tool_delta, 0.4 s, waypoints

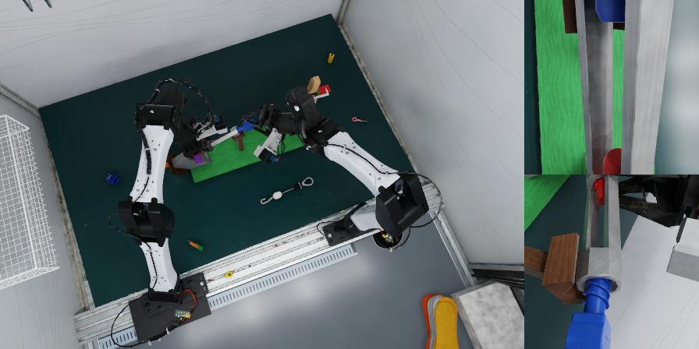R -29 882 378, -86 46 22, -46 -89 7, 61. L -166 953 333, 45 89 2, 29 -13 -95, 28. Camera 1093, 0 97 25, 100 0 0

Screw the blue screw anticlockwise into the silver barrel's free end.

R498498492523500538501 L500498502501498501472
